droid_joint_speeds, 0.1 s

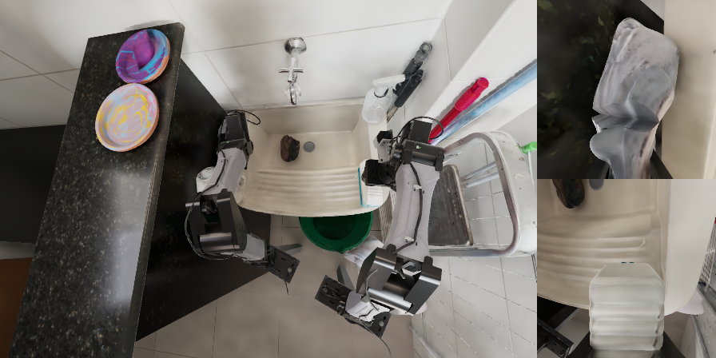R joints 8 113 96 -72 -18 -16, 363 -41 114, -5 31 -95, 40 -87 -30, 38. L joints 32 99 60 -22 -35 24, 276 444 89, 2 70 -72, 31 -69 -66, 29. Camera 151 -10 876, 10 31 -95, 45 -86 -23

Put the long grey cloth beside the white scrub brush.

[0.00, 0.00, 0.00, 0.00, 0.00, 0.00, 1.00, -0.06, -0.32, 0.39, -0.76, 0.53, -0.04, 1.00]
